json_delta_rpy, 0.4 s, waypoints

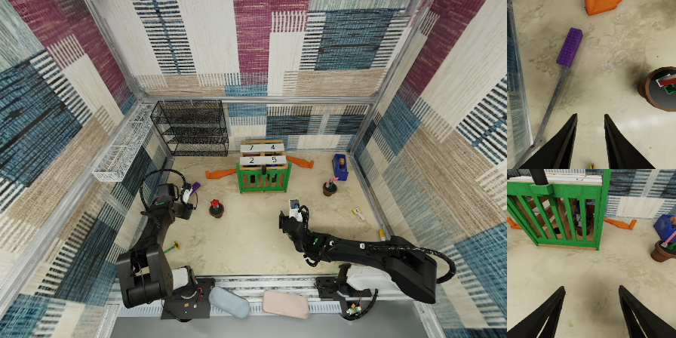R 269 -117 113, 90 7 -43, 9 -100 1, 74. L 307 356 94, 50 -3 -87, -25 -96 -11, 36. Camera -124 30 897, 64 1 -77, -1 -100 -2

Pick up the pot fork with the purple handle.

{"right": {"position": {"x": 0.0, "y": -0.1, "z": -0.1}, "grip": 0.80}, "left": {"position": {"x": 52.4, "y": 70.7, "z": -2.7}, "rotation": {"roll": -2.6, "pitch": 14.8, "yaw": -16.4}, "grip": 0.40}}
